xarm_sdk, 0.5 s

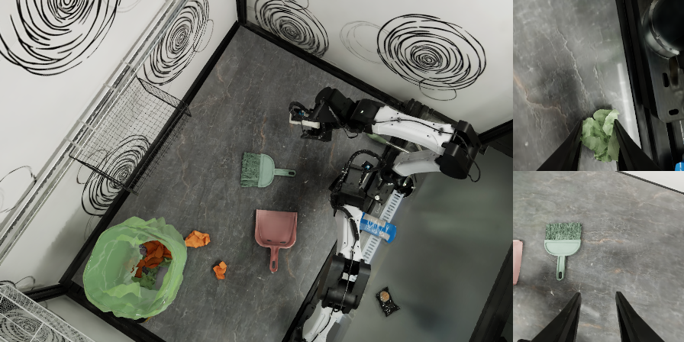R 325 -262 145, 51 25 -82, 42 -91 -1, 46. L 101 -201 19, -10 -44 -89, -98 17 3, 39. Camera 282 127 1224, 10 -17 -98, -86 -51 0
right.set_servo_cartesian([325.5, -262.4, 144.6, -179.4, -34.6, 24.6])
right.set_gripper_position(421)
left.set_servo_cartesian([100.7, -201.1, 19.5, 178.1, -26.7, -99.2])
left.set_gripper_position(360)

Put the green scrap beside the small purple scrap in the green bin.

right.set_gripper_position(427)
left.set_servo_cartesian([106.1, -182.2, 111.6, 179.6, -29.4, -100.7])
left.set_gripper_position(320)
